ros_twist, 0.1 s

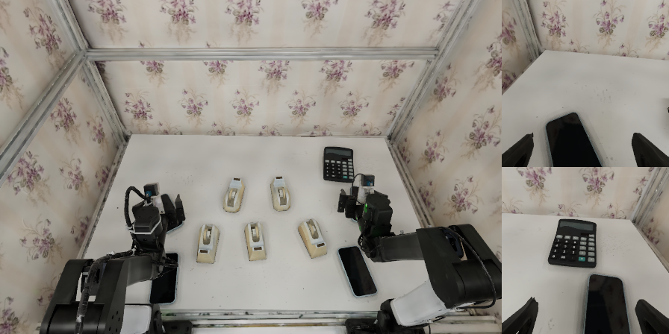R 384 -302 105, 93 -13 -34, -10 -99 10, 93. L 353 318 122, 95 10 -29, 11 -99 1, 93. Camera -135 59 870, 64 -2 -77, -1 -100 1

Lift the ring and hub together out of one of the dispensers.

right_twist: {linear: {x: 0.000, y: 0.000, z: 0.000}, angular: {x: 0.00, y: 0.00, z: 0.00}}
right_gripper: {position: 0.090}
left_twist: {linear: {x: 0.000, y: 0.000, z: 0.000}, angular: {x: 0.00, y: 0.00, z: 0.00}}
left_gripper: {position: 0.090}
